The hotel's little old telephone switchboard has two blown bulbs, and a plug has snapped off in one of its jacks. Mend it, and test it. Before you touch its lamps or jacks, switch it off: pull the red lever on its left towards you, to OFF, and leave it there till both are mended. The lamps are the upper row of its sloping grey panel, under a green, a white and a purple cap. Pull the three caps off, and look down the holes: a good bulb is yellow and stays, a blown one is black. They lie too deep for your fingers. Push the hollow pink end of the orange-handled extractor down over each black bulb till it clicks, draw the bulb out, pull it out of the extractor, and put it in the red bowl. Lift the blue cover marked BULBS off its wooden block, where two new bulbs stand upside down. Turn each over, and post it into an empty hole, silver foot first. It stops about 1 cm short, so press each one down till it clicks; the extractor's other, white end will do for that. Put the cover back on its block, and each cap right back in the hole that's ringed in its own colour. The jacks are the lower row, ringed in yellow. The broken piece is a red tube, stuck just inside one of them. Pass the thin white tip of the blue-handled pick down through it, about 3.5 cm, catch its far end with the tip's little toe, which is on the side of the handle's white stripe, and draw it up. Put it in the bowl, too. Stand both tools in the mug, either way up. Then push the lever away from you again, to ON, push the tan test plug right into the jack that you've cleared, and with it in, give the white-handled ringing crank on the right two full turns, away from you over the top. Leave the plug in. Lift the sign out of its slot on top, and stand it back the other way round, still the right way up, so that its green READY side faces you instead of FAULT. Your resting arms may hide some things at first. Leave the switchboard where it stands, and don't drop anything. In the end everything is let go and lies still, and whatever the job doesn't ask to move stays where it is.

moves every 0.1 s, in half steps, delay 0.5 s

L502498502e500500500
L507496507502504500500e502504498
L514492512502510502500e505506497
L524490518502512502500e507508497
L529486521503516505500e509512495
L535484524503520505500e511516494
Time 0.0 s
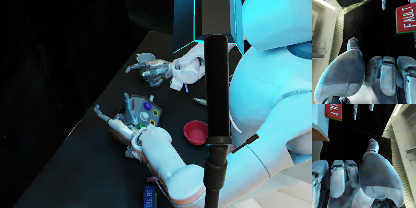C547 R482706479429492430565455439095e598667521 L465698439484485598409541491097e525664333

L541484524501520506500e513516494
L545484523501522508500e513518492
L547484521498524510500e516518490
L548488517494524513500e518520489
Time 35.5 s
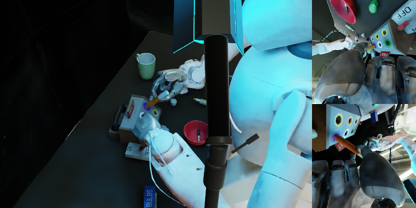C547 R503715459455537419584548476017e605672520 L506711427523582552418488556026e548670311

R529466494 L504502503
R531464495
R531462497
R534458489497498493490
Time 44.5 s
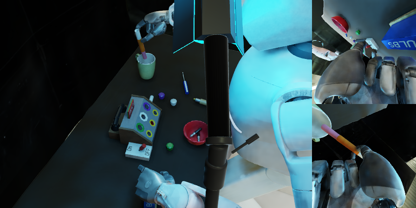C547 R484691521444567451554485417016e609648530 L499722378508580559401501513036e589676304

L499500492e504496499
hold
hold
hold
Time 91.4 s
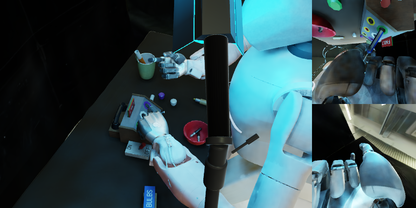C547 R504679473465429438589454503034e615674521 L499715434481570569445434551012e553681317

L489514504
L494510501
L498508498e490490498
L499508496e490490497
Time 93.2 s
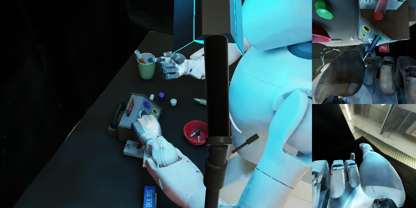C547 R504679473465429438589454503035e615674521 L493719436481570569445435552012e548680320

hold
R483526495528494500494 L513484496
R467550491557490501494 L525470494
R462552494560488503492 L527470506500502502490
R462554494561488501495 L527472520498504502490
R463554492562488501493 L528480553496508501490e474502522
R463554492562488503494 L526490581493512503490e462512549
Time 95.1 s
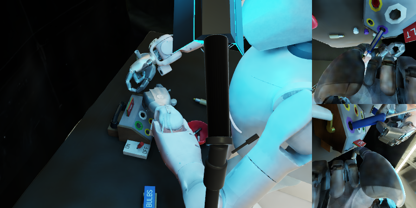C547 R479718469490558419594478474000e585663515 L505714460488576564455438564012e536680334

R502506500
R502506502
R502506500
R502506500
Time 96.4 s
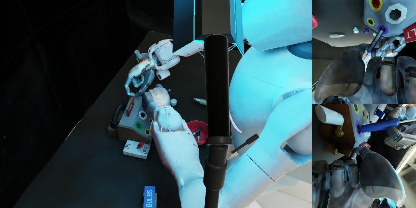C547 R479723468490557419594479473000e584665513 L505714460490575566454438564012e533677334

R502506500 L487514504
R502506500 L491514505
R504506501 L491514503
R504506501 L492512499e491492507
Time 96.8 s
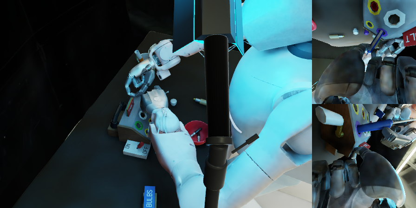C547 R479723468490557419594479473000e584665513 L502717460490575566454438564012e532676336

R504506501 L492508497e491490503
R504506501 L493508495
R504506501 L493508495
R504506501 L493508495
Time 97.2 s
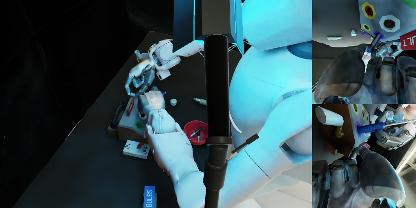C547 R479723468490557419594479473000e584665513 L501718462491573567455437563012e531676338

R504506501 L493508495
R504506501 L493508495
R504506501 L493508495
R504506501 L493510495
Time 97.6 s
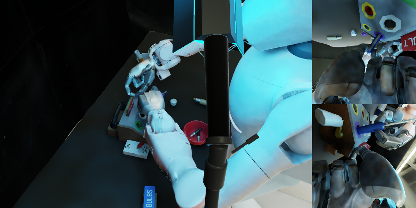C547 R479723468490557419594479473000e584665513 L501719462491573567455437563012e530675339

R504508501 L491512495
R504508501 L490512497
R504508501 L491514495
R504508501 L493512495
R504508501 L493512495e494490501
R504508501 L491512493e494490501
R504508499 L491512493
R504508499 L491512493
R504508501 L491512493
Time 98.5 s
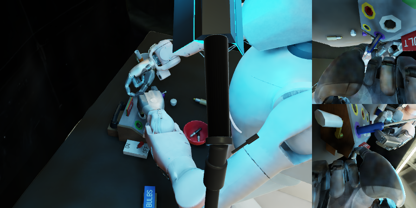C547 R479723469490557419594479473000e584665513 L501719462491573568456436563012e530675339

R504508501 L491512493
R504508501 L491512493
R504508501 L491512491
R504508501 L491512491
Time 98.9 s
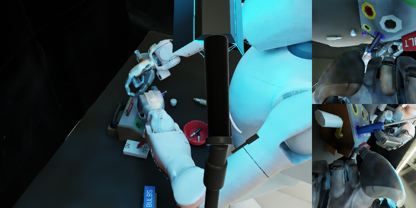C547 R479723469490557419594479473000e584665513 L501719462491573568456436563012e529674339

R504508501 L492512489
R504508499 L494512489
R504508499 L494512489
R504508501 L494512489e492488497
R504508501 L493510491e492488499
R504508501 L491510493
R504508501 L493510493
R504508501 L493510493
R504508501 L493510495
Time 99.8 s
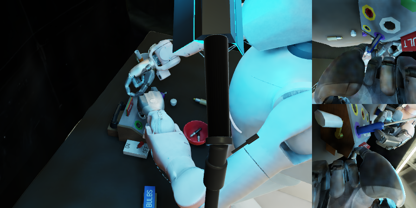C547 R479723469490557419594479473000e584665513 L501719462491573568455436563012e529674339

R504508501 L493510495
R504508501 L493510493
R504508501 L497504495
R504508501 L496504497
R504508501 L496504497
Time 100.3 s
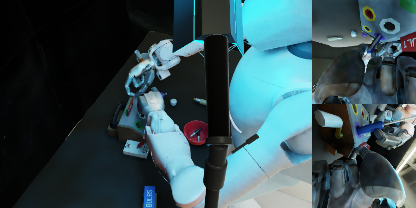C547 R479723469490557419594479473000e584665513 L501719461491573568456436563012e528673339

R504508499 L496504497
R504508499 L498506500
R504508501 L498506502
R504508501 L498506502
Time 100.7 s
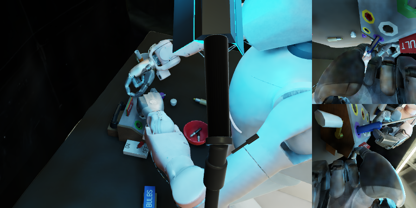C547 R479723469490557419594479473000e584665513 L500720461491574567455437563012e528673339

R504508501 L498506502
R504508501 L498506502
R504508501 L498506500
R504508501 L496506497
R504508501 L496506497
R504508501 L496506497
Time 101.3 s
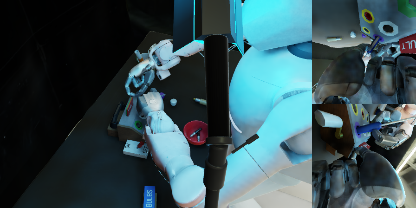C547 R479723469490557419594479473000e584665513 L500720462491574567455437563012e528673339

R504508501 L496506497
R504508501 L497506495
R504508501 L497506495
R504508501 L511488494
R504508501 L526470490
R504508501 L524462489507498493490
R504508501 L516462488514496488490
R507508497 L504460484526494476490
R509508493 L493458483538490463490
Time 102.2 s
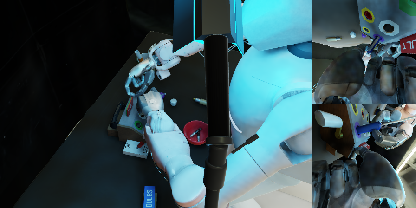C547 R479723469490557419594479473000e584665513 L501719461491574566454438563012e528673338

R510508489 L491460482541490460490
R510510489 L491460482542490462490
R510510489 L491458482542490462490
R512510490 L493460483541490460490
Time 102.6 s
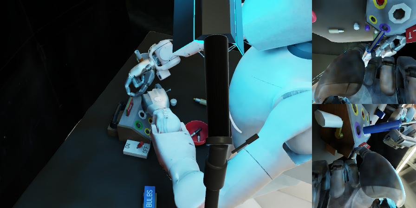C547 R479723468489557419594479473000e584665513 L505710459497566575445436554012e530672333

R509494495498498498500 L493460483542490462490e539540498
R506478501 L494458483542490462490e546546501
R512462502472502500514 L494460485541490460490
R518454499447504502508 L492458485543490460490
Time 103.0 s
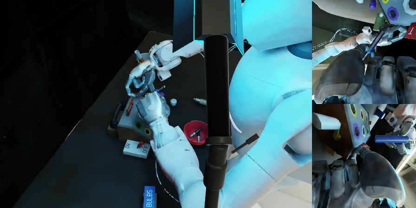C547 R480723467489557419594480473000e585665514 L502699455506538592423443528012e536677330

R522458499443504503507 L492458485542490462490
R523456497441506503505 L494460485542490462490e558548517
R525456498441506501508 L494458483543490460490e567552524
R523456497441504503506 L494460483543492460490
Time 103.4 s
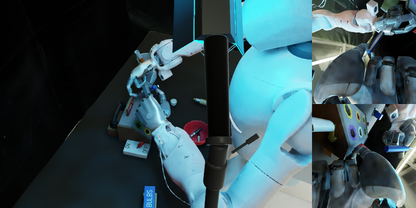C547 R482718466490548413594476476003e587666515 L499689451505504600407464506012e544684330

R523456497441504503509 L492458485542492462490
R523456495441504503507 L492456485542490462490
R523454495441504503509 L497476491523494479490e554530532
R523454493441504503507 L502496500505498495490e537518520
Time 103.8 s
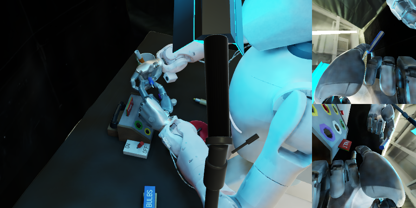C547 R487708465486505401594469485013e592672515 L497680446493471596401495491012e554693334

R523454495443504503509e531552466
R523456495443504503507e537556459
R514460486457502502505
R505458479476500500500 Le517506509
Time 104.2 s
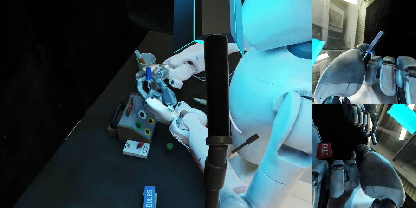C547 R492697464483460410594467497024e597679511 L495672443478451584403521487012e563699339

R500478488490502500500 Le515506508
R500498498e508512487
Re507510491
hold
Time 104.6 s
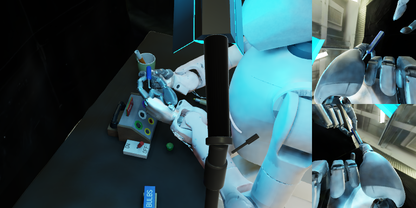C547 R496687461483427433595470508033e602687506 L495672443477451584403522487012e567701341

hold
hold
R495488491500498500500
R491476482500496500500
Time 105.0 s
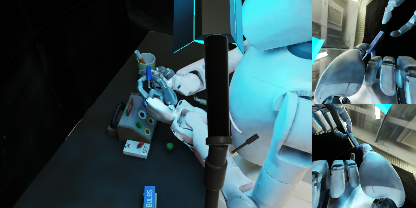C547 R496684460482425437595471508034e604689504 L495672443477451584403522487012e569701342

R491476482
R494480485e505516481
R496482485e508520477
R496486485
R497492493500500502471
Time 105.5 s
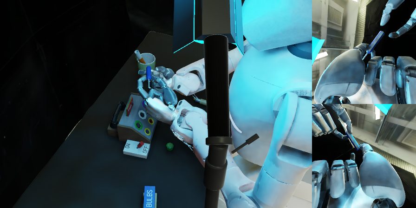C547 R495681458483425436595471510034e604690503 L495672443477451584403522487012e569701342

R498498500500500500471
R500500500500500500494
R500500500500500500494
R500500500500500500494
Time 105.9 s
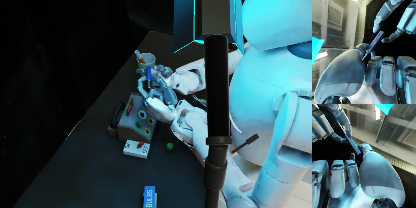C547 R494677455484425437595471510034e604691501 L495672443477451584403522487012e569701342

hold
hold
hold
hold
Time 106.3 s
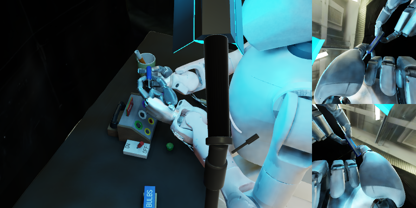C547 R494677454484424437595471510014e603692501 L495672443477451584403522487012e569701342

hold
hold
L500500500500500500529
L500500500500500500529
L500500500500500500522
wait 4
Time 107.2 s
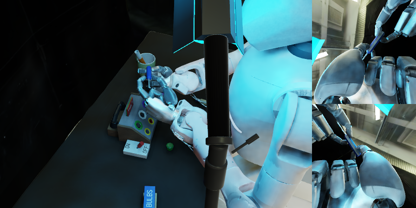C547 R494677454484424437595471510014e603692501 L495672443477451584403522487033e569701342

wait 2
L507522481
L514546460
L512554459489504504500
L507550465479508507500e515484454
Re509514483 L497546467462512510500e495472441
Re509516481 L492546472449516515500
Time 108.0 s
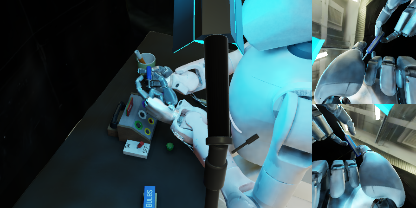C547 R494677454484424437595471510014e603692501 L496674441477450584403522487036e570701339

R507508495523500508490 L488544472447516518500
R511516492550500516490 L488542472449516517500
R511518494554502516490 L490542474449518517500
R511516494554502516490 L490544474447518516500
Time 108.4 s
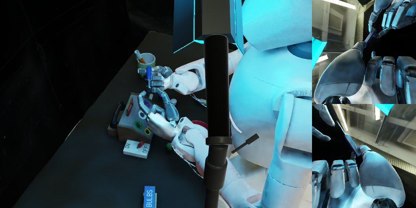C547 R494677455484425436595471510014e604691501 L497685434485465592402515489036e571696329

R513516494554502518490 L488544472447516516500
R513516494554502518490e509482524 L488542472447516518500
R511516492554502516490e511482524 L488542472447516516496e479462481
R511518492554502516490 L488542472449516517500e482470487
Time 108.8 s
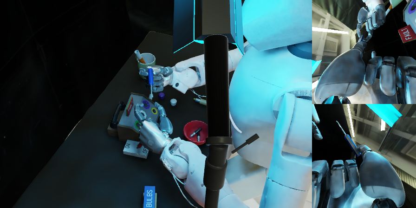C547 R496680453490445417598478502014e604690503 L495695429500503600400500500036e563685316

R515518492554502518490 L490542474449516517500
R515520492554502518490 L488542474449516517500
R515522492554502516490 L492522485472510510500
R517522493554502516490 L496502497494502501500
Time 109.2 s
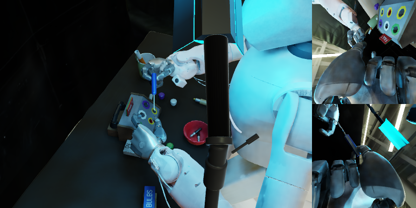C547 R499684451494484402600492495014e605684510 L493705423509544589402490515036e555674309

R519526493551494524490
R520526491546484529490
R522528489544482531490
R522530489544482531490
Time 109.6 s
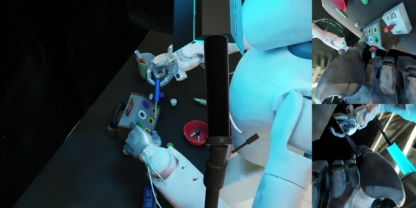C547 R502689448492525404599508494014e607678516 L491713419511571570405486529035e552669308

R524530489544480531490
R526530490544480531490
R526534488544482531490
R526534488542482531490
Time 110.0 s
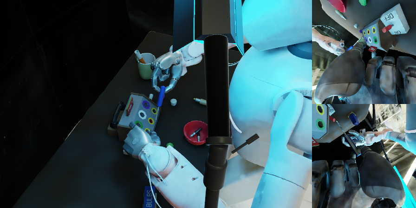C547 R507695446491558419595529510014e608673520 L491713419511571569405487529035e551669308

R524532489542482531490e494474513
R522532491544482531490e490470513
R505528497526488518490
R490526500505496505490
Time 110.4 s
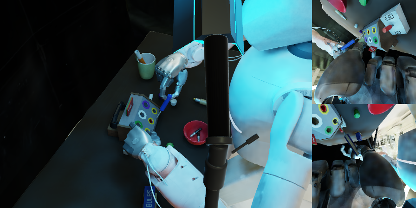C547 R513702444485580441583543536014e607669522 L491713419511571569405487529035e551669308

R492514501
hold
hold
hold
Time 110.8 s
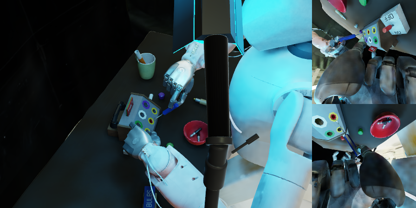C547 R516710442474589463569544557014e606666524 L491713419511571569405487529035e551669308

R498502500
R496504499
R496504499
R496504499e489486504
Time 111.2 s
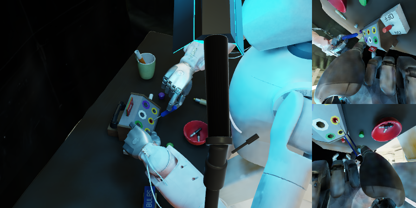C547 R515711442474589463568544558014e605667523 L491713419511571569405487529035e551669308

R496504499e487482506
R496502501
R496504501
R496504501
R496506499
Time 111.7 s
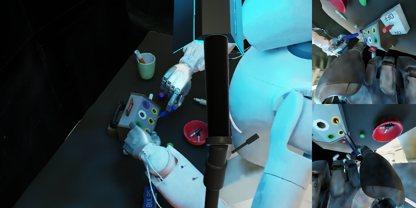C547 R515712442474589463568545558014e604666523 L491713419511571569405487529035e551669308

R496506499e490486502
R498506502e489484504
R495504503
hold
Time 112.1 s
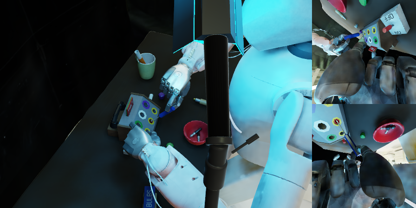C547 R513713442473589463568545558014e602664523 L491713419511571569405487529035e551669308

hold
hold
hold
R492508501
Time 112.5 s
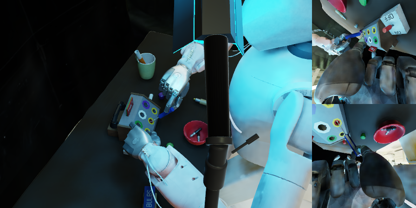C547 R513714442473589463568545558014e601663523 L491713419511571569405487529035e551669308

R486516502
R486516502
R484516502
R486516500e483492495
R490514500e482488497
R494504501
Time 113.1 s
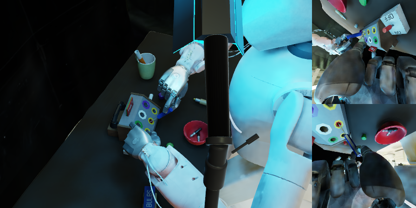C547 R511716443473589463568545558014e599664523 L491713419511571569405487529035e551669308

hold
R500498502
R501498506
R501498508
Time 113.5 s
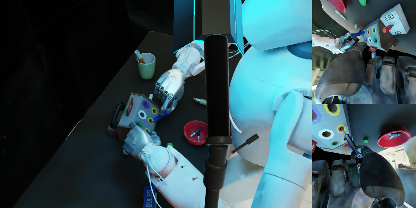C547 R508720443474589463568545558014e597664522 L491713419511571569405487529035e551669308

R501498508
R505494505
R508488501e501482508
R510486500e502478510
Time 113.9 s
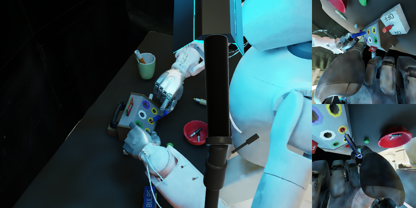C547 R508720444474589463568544558014e596663522 L491713419511571569405487529035e551669308

R510484500
R514484500
R516482500
R516478498
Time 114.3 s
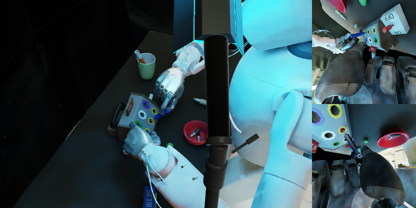C547 R509718445474589463568545558014e597662523 L491713419511571569405487529035e551669308

R516478498
R518476499
R519474497
R510486500
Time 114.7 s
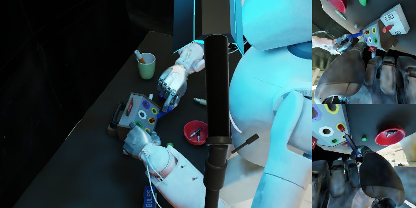C547 R512715444474589463568545558014e599659525 L491713419511571569405487529035e551669308

hold
Re496490501
Re496490501
hold
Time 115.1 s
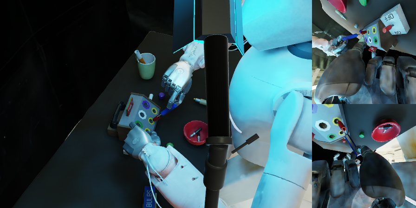C547 R516709443474589463568545558014e602657526 L491713419511571569405487529035e551669308

hold
hold
R529498492502490500490
R557498484502480500490
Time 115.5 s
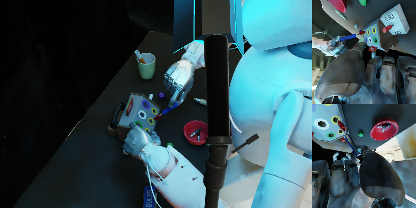C547 R516709444474589463568544558014e602655527 L491713419511571569405487529035e551669308

R563500485502478500490
R565498486502476500490
R565496488504476501490
R564494492504478501490
R561486495497482491490
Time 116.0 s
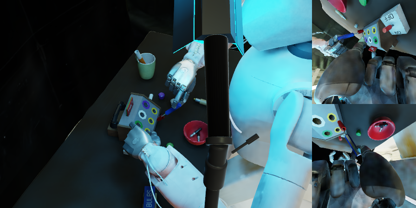C547 R523709442476589461563544563014e604654528 L491713419511571569405487529035e551669308

R561480499493486483490e515472508
R554482502491486480490e509472507
R548482503491486480490
R534500503496492487490
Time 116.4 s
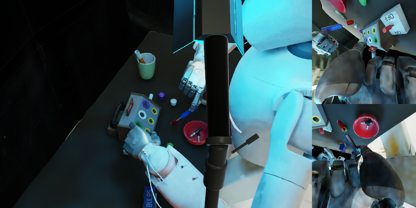C547 R537708439483590460551543575014e609651530 L491713419512571569405487529035e551669308

R522518503
R512530502
R502540500e480502497
R493522505482520487490e500500500
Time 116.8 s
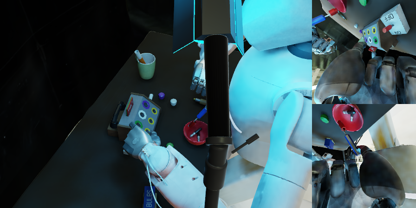C547 R550704438501588452549541577013e612648531 L491713419512571569405487529035e551669308

R484498514463542476490
R485500520460550472490
R487502520458550471490
R489504521458548471490
